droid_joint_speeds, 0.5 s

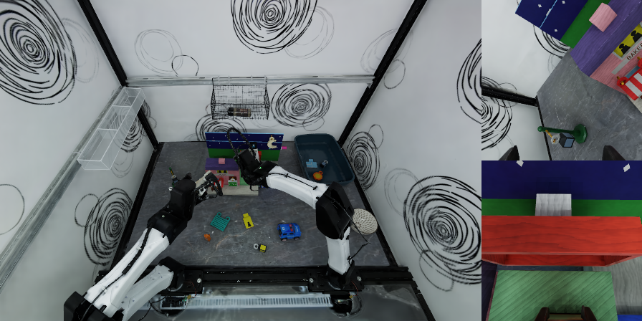R joints 44 115 96 -32 34 35, 431 -2 179, 77 -4 -64, -4 -100 1, 24. L joints -26 49 39 -16 -26 44, 304 237 248, 92 3 -39, -30 -58 -76, 59. Camera -128 55 890, 64 0 -77, -1 -100 0

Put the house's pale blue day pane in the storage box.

[0.00, -0.03, 0.06, -0.07, 0.00, 0.01, 0.77, 0.00, 0.00, 0.00, 0.00, 0.00, 0.00, 0.33]
